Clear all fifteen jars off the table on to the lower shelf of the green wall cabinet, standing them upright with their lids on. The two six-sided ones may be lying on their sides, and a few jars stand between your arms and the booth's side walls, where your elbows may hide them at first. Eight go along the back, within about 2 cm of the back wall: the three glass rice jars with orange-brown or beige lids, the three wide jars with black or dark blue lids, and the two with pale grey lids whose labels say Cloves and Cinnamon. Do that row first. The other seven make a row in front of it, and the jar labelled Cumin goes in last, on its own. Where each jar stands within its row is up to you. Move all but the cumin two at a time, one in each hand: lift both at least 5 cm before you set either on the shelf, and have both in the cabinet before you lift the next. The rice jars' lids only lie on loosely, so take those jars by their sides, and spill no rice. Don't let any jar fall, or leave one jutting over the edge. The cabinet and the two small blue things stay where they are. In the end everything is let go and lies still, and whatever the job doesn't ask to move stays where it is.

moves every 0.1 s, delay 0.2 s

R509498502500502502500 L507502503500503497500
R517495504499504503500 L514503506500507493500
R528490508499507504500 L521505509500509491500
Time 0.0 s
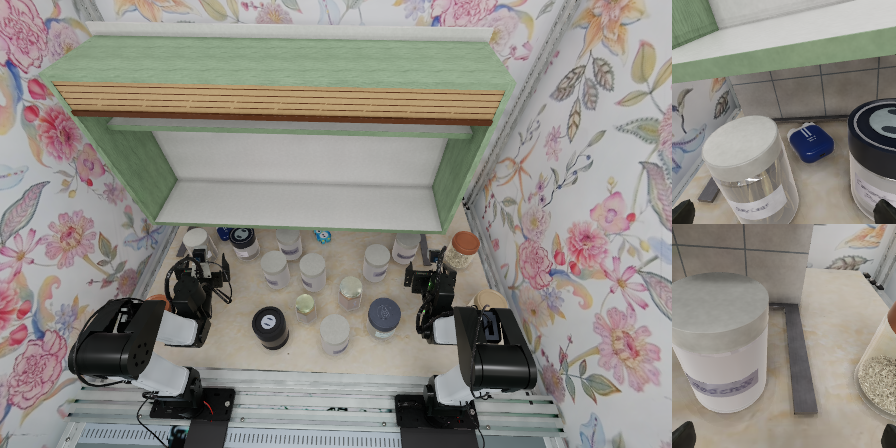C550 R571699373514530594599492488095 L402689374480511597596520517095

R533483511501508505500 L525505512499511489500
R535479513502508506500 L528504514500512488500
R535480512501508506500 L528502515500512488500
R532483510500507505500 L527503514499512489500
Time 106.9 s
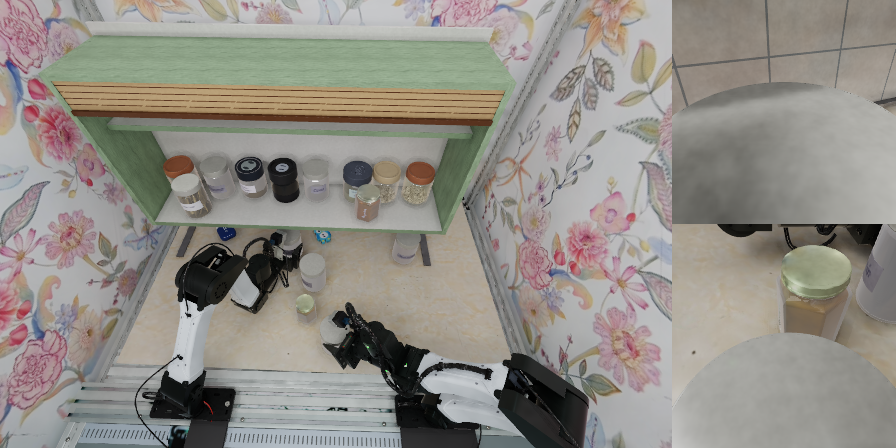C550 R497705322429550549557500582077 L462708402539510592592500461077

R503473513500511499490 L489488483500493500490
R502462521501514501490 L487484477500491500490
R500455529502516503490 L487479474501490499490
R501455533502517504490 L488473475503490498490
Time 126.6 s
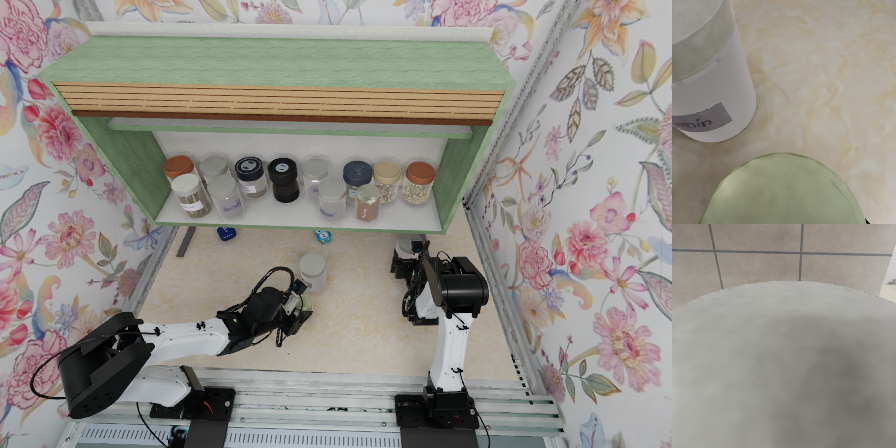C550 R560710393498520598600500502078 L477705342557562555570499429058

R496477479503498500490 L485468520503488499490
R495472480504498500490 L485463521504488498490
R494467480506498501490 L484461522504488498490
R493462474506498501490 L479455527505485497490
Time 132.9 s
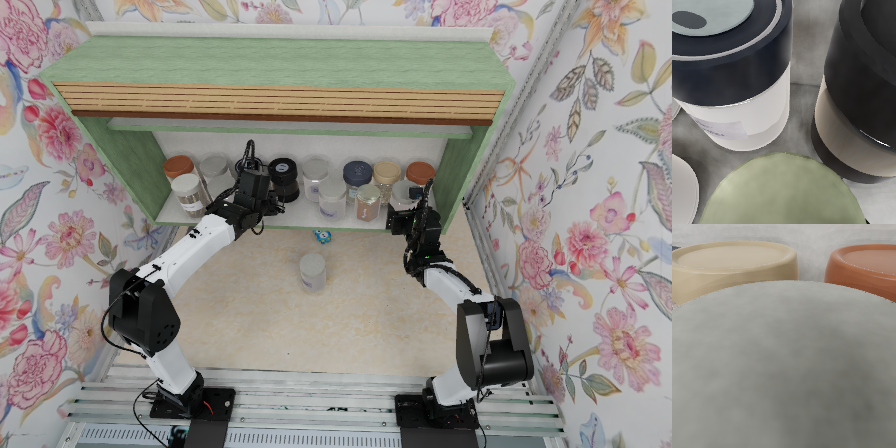C550 R548661402490517598599500510078 L445660406491556582599500510058

L500502499
L500503499
R500502499 L500503499
L500502499
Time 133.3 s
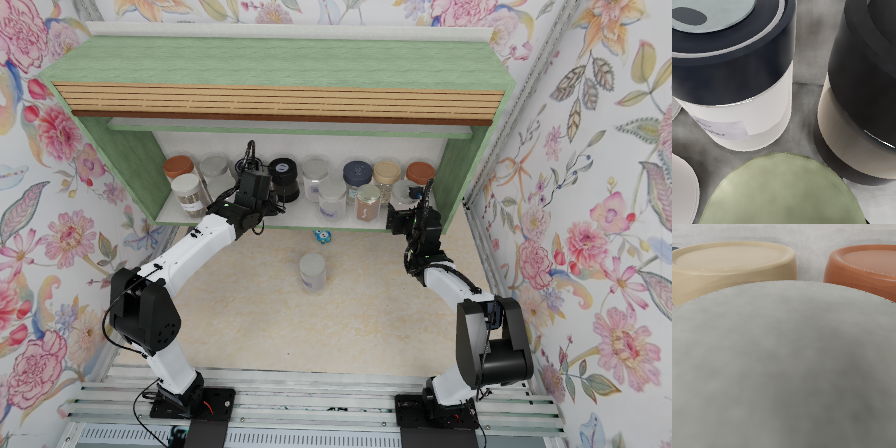C550 R549661403489517598599500511078 L445660406490557582599501511058

hold
hold
hold
R500502499499500499518 L501500499499501500537
R500502500499500499518 L501500499499501500537
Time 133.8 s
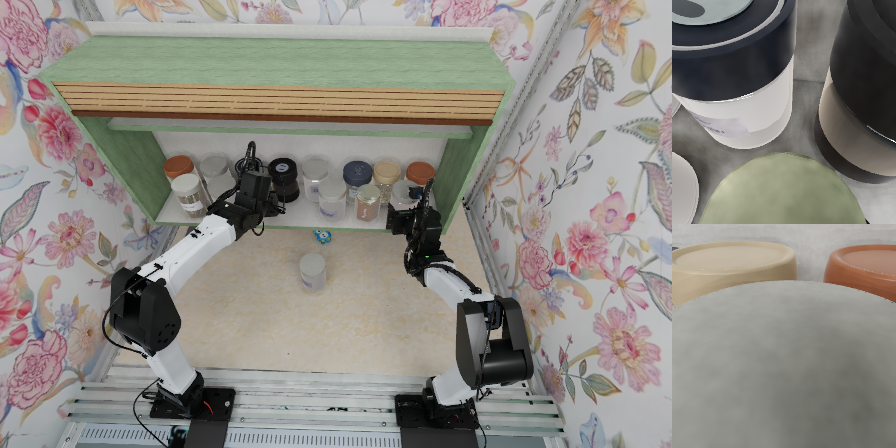C550 R549661403489517598599500511078 L445661406490557582599501511058

R500502499499500499516 L501500499499501500532
R500508498496500499500 L500502498
R500515497494500499500 L500503497
R500515497494500499500 L500503497
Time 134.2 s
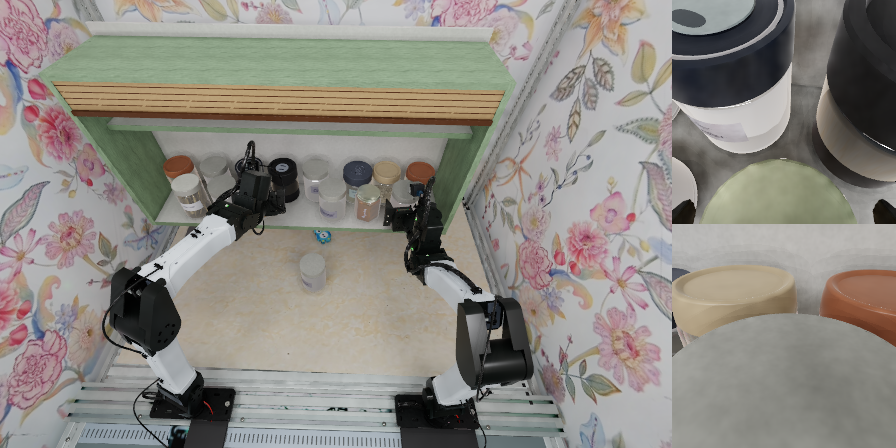C550 R548658404489514599599500511093 L445660407491556582599500511094

R500514497495500499500 L501503497
R500512497496500499500 L500502497
R500510497497500499500 L501501498
R500508498
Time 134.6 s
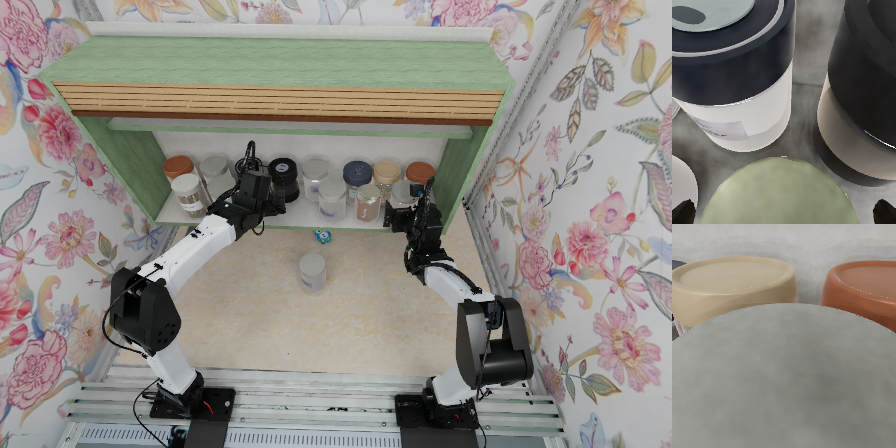C550 R548659403489516598599500511093 L445661406490556582599500511094

R500506498
R500503499
hold
hold
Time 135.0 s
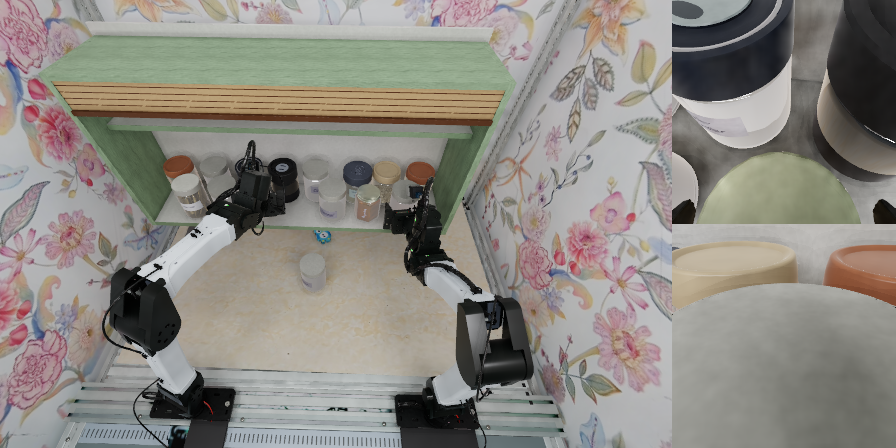C550 R549661403489518598599500511093 L445661406491557581599501511094

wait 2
R500497496 L500494492
R501496491 L501489483500499500500
R502493486 L504481473501501500500
R502490483 L508474466502503501500
R502489482 L511483462505508501500
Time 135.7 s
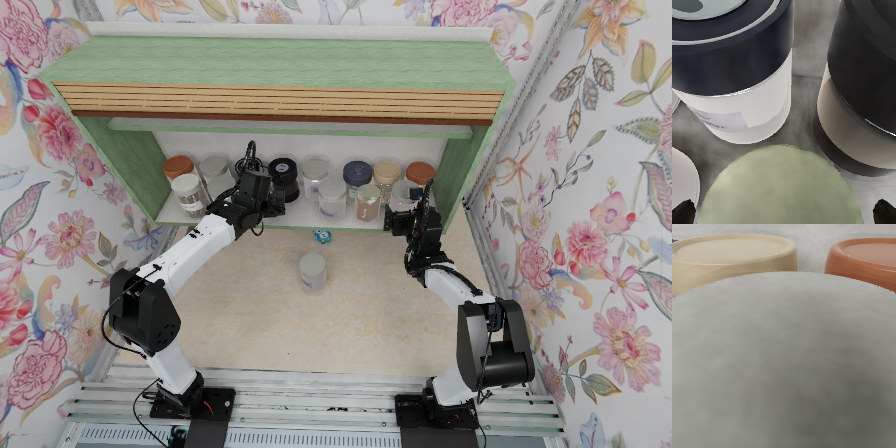C550 R549662401489519598599500511093 L445660404491558581599501510094

R503491482 L511500462506511501500
R502494481 L513520466506514502500
R502497481498501500500 L519524474508516501500
R501499480 L525522479510517499500
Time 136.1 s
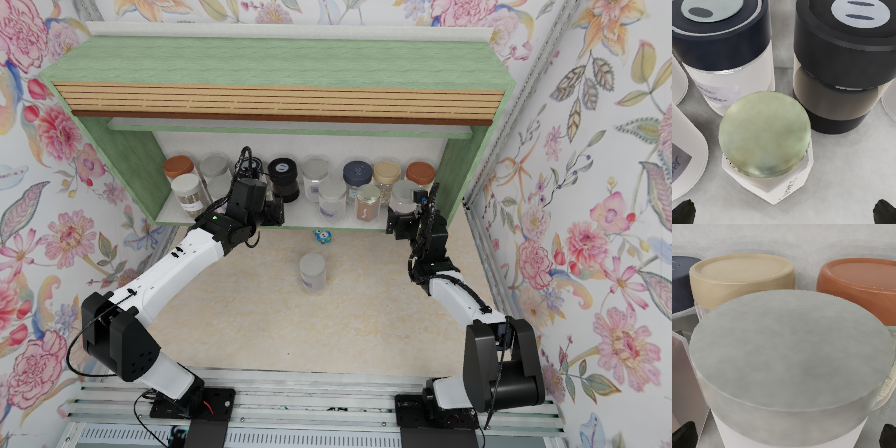C550 R549657395489517598599500511093 L448655392498555584600500502094

R500500480 L527518481511518497500
R501501480 L527514481513518496500
R499502480 L526513481513518496500
R498502480 L527513480514518495500
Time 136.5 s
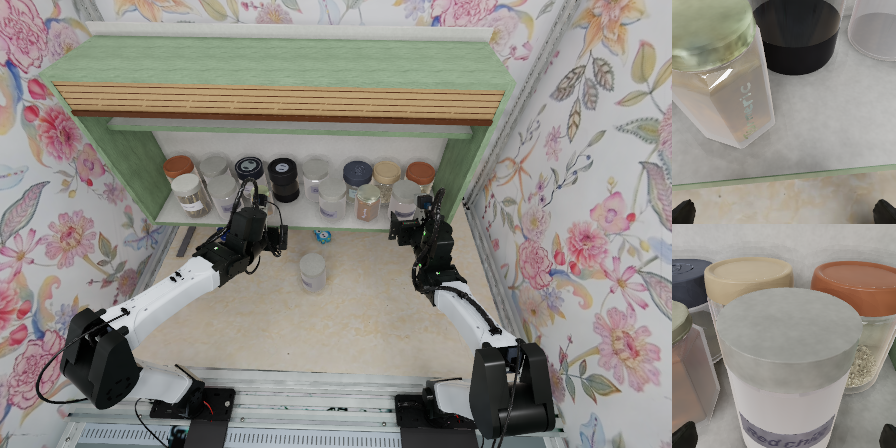C550 R550655388490517598599500510093 L453666383511552584599502486094

R498502480 L527513479513518495500
R498502480497501500500 L527513478513518494500
R498502480497501500500 L526512478513518494500
R498503480497501501500 L526512477514518493500
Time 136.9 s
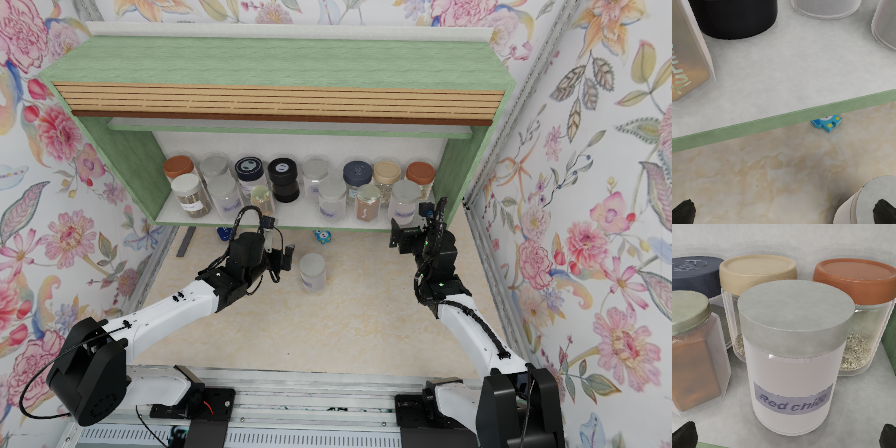C550 R550655382490517598599499511093 L458674376525547585596501471094

R499505480497501501500 L525511476514518493500
R499505481497501500500 L524509476513518493500
R499505484497501501500 L522505479512516493500
R499505487 L520503483511514493500
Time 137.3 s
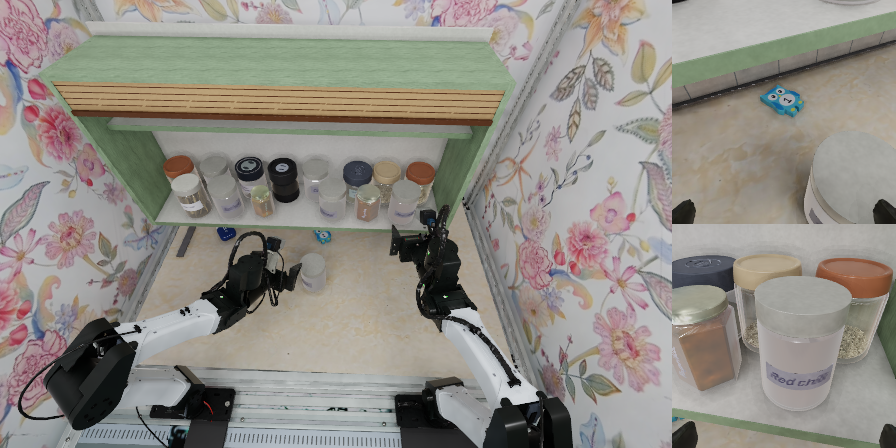C550 R549653375489517598599499511093 L465684367543539581589500454094

R500506493497502501500 L515501488508510495500
R499506494498502501500 L511503489506508496500
R499505495 L508504489505506497500
R499504494 L506509488504506498500
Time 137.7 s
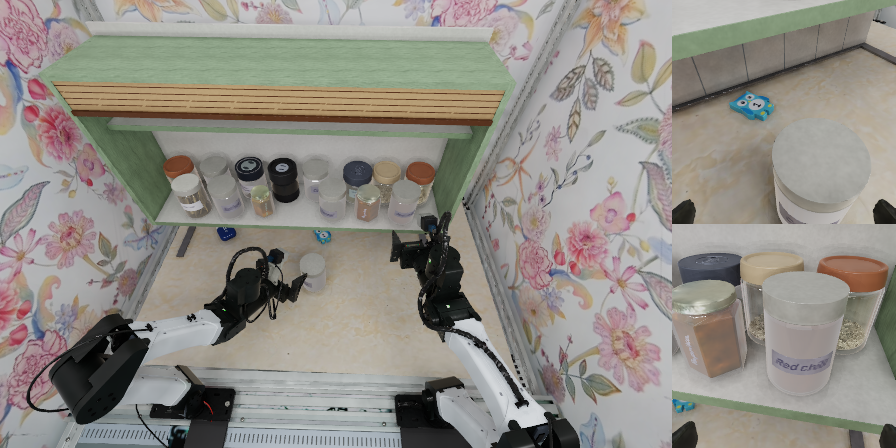C550 R549653371489517598599499511093 L469687363553532579583499445094

R499502495 L505512489502505499500
R499502496 L505510490502505499500
R499503496498500501500 L505508490502504499500
R500503496 L504509489502504499500
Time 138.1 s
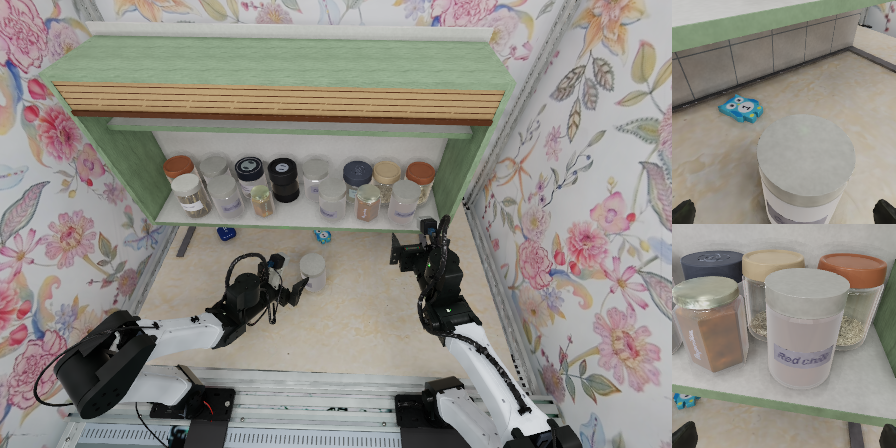C550 R548653369490517598599498511093 L471688361557529577581499441094

R499503496 L503510489502504499500
R499504498 L502508491502503500500
R498505500 L502506493501503500500
R498505500 L502503494
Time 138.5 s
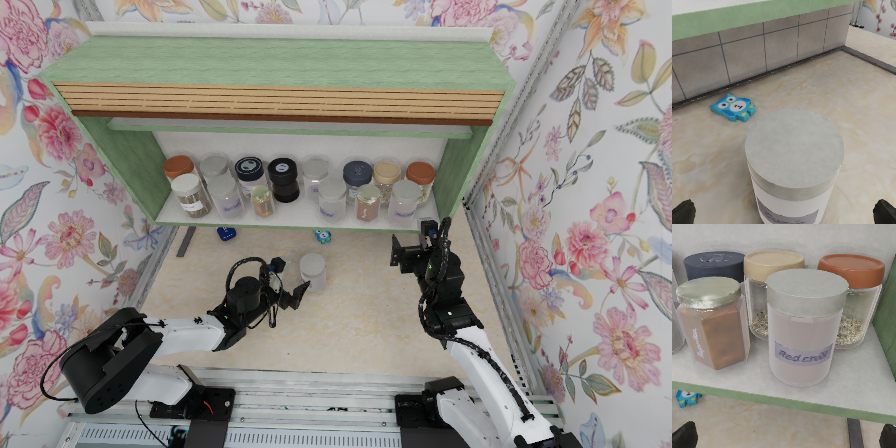C550 R548653367490517598599498511093 L472690359559528576579499439094

R498504501 L501504495
R498504501 L500504495
R499503501 L500504495
R500502501 L500504496
